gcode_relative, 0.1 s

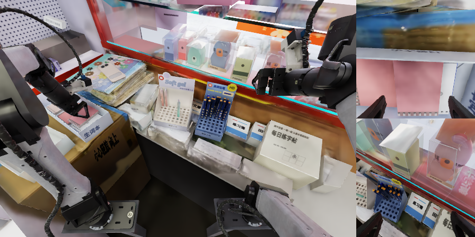R 277 -276 196, 82 0 -58, 0 -100 0, 93. L 333 379 21, 16 -11 -98, -52 -86 1, 84. Camera -82 2 454, 65 -2 -76, -2 -100 1

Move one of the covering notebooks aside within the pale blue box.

T2 G91 G1 X0.4 Y0.5 Z0.3 A0.0 B0.0 C0.0 S84.3
